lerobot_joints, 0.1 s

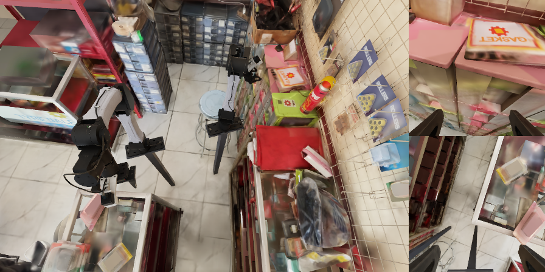R joints -13 76 99 -85 -5 -11, 271 -276 594, 46 -1 -89, -2 -100 0, 92. L joints 152 112 49 14 59 38, -272 535 329, 12 91 -40, 99 -8 12, 77. Camera 466 -26 1313, -39 11 -91, 28 96 0
{"right_j1.pos": -13.3, "right_j2.pos": 76.0, "right_j3.pos": 99.4, "right_j4.pos": -85.4, "right_j5.pos": -5.2, "right_j6.pos": -11.0, "right_grip.pos": 100, "left_j1.pos": 152.1, "left_j2.pos": 112.3, "left_j3.pos": 48.9, "left_j4.pos": 13.9, "left_j5.pos": 59.3, "left_j6.pos": 38.1, "left_grip.pos": 84}

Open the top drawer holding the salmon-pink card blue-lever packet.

{"right_j1.pos": -13.3, "right_j2.pos": 76.0, "right_j3.pos": 99.4, "right_j4.pos": -85.4, "right_j5.pos": -5.2, "right_j6.pos": -11.0, "right_grip.pos": 100, "left_j1.pos": 154.0, "left_j2.pos": 127.3, "left_j3.pos": 55.5, "left_j4.pos": 26.1, "left_j5.pos": 68.7, "left_j6.pos": 42.4, "left_grip.pos": 84}
